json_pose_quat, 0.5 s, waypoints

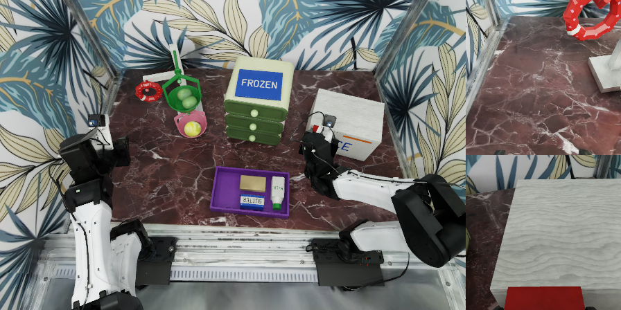R 341 -248 130, 89 -29 -34, -31 -95 0, 50. L 266 363 211, 87 8 -48, 8 -100 -2, 44. Camera -127 11 844, 48 3 -88, 1 -100 -2
{"right": {"position": [0.341, -0.248, 0.130], "rotation": [0.088, 0.810, -0.130, 0.566], "gripper": 0.050}, "left": {"position": [0.266, 0.363, 0.211], "rotation": [0.028, -0.860, -0.031, -0.508], "gripper": 0.044}}

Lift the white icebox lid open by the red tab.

{"right": {"position": [0.350, -0.251, 0.186], "rotation": [0.092, 0.834, -0.116, 0.531], "gripper": 0.047}, "left": {"position": [0.266, 0.363, 0.210], "gripper": 0.045}}
